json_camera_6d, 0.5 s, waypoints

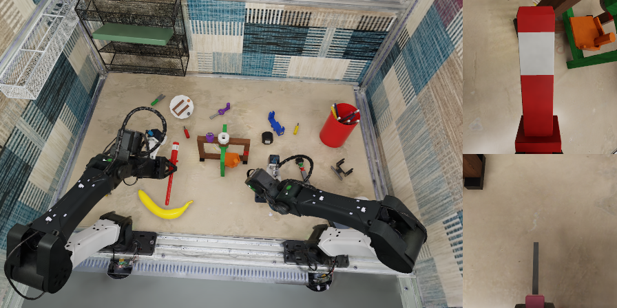R 122 110 952, -3 -9 100, 100 7 4, 11. L -192 46 910, 59 8 80, 81 0 -59, 14. Camera 946, 2 -49 -87
{"right": {"position": [0.122, 0.110, 0.952], "rotation": [0.070, -0.994, -0.089, 0.997, 0.067, 0.036], "gripper": 0.011}, "left": {"position": [-0.192, 0.046, 0.910], "rotation": [0.050, -0.996, 0.068, 0.806, 0.001, -0.592], "gripper": 0.014}}

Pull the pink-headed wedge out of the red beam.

{"right": {"position": [0.134, 0.110, 0.968], "rotation": [0.095, -0.977, -0.192, 0.995, 0.102, -0.025], "gripper": 0.000}, "left": {"position": [-0.192, 0.047, 0.910], "rotation": [0.051, -0.996, 0.068, 0.805, 0.001, -0.593], "gripper": 0.000}}
